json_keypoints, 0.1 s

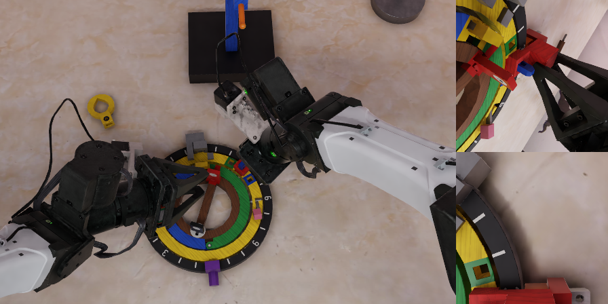R 324 -49 48, 24 27 -93, 73 -68 -1, 25. L 257 44 95, 41 -78 -47, 52 -23 82, 28. Camera -6 -1 845, 39 0 -92, 0 -100 0
{"right": {"points": [295.9, -81.2, 160.1, 307.9, -33.3, 48.5, 340.9, -64.2, 47.9]}, "left": {"points": [208.0, 138.0, 152.1, 269.0, 38.8, 114.8, 244.3, 49.8, 75.5]}}

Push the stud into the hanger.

{"right": {"points": [295.2, -81.0, 158.4, 310.2, -36.9, 46.3, 336.8, -61.8, 46.0]}, "left": {"points": [208.2, 138.2, 152.0, 268.2, 39.2, 113.5, 245.3, 49.3, 77.1]}}
